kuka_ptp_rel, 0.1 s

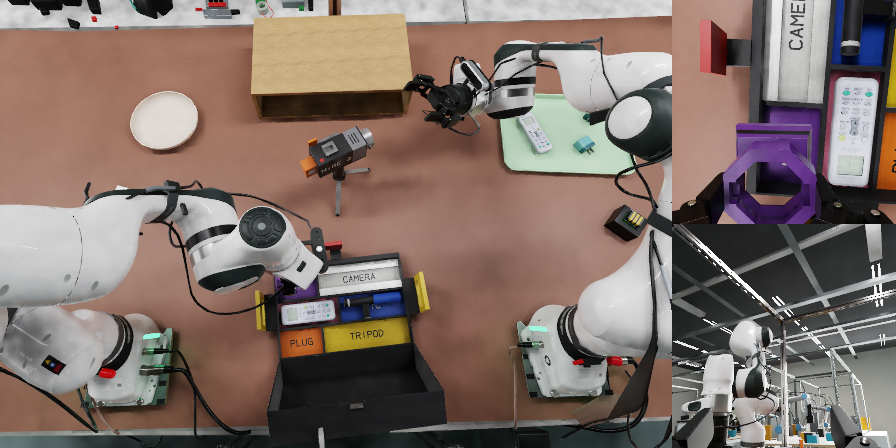R joints -12 59 25 -92 77 70 -140, 508 -175 268, -37 78 50, 90 43 0, 90. L joints -33 -3 -38 -152 -1 150 11, 151 125 113, 2 -2 -100, -99 -15 -2, 69. Camera -57 17 1048, 33 0 -94, -2 -100 0

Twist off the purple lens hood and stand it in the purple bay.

R: GRIP(89.4)
L: PTP_REL {A1 -0.08, A2 0.33, A3 0.07, A4 0.05, A5 0.49, A6 -0.15, A7 -0.38}
L: GRIP(28.1)
